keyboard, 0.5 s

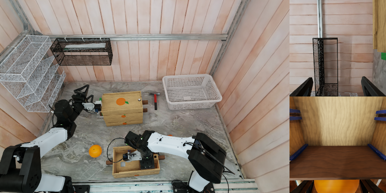R 10 839 256, 1 100 0, -10 0 99, 71. L -299 631 550, 34 1 94, -1 100 0, 77. Camera 882, 0 77 63, 100 0 0

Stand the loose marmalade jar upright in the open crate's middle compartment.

R> d1 r64 w2 i1 e4 x1
